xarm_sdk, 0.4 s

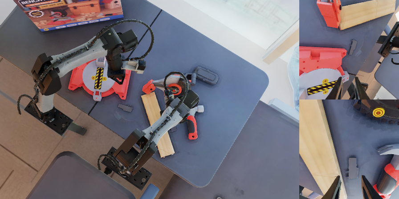R 277 -256 52, -2 3 -100, 71 -71 -4, 36. L 284 2 151, -29 -34 -89, -74 -51 43, 23. Camera 75 -276 1355, 17 11 -98, 55 -83 0
right.set_servo_cartesian([277.5, -255.7, 51.6, -177.9, -0.5, 45.1])
right.set_gripper_position(329)
left.set_servo_cartesian([284.3, 2.1, 150.6, 154.1, -6.2, -52.6])
left.set_gripper_position(205)

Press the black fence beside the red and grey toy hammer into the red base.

right.set_servo_cartesian([295.1, -253.4, 53.4, -180.2, -2.9, 44.9])
right.set_gripper_position(330)
left.set_servo_cartesian([281.4, -1.5, 153.6, 152.7, -6.5, -52.8])
left.set_gripper_position(202)
